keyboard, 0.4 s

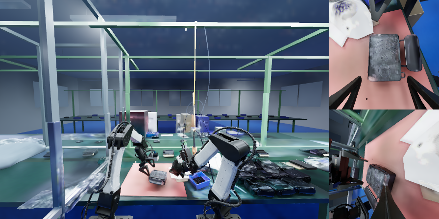R 42 481 685, -66 56 50, 67 74 6, 0. L -100 487 705, 56 81 -17, -27 -1 -96, 94. Camera 562, 0 6 100, 100 0 0

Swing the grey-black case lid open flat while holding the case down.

L> s1
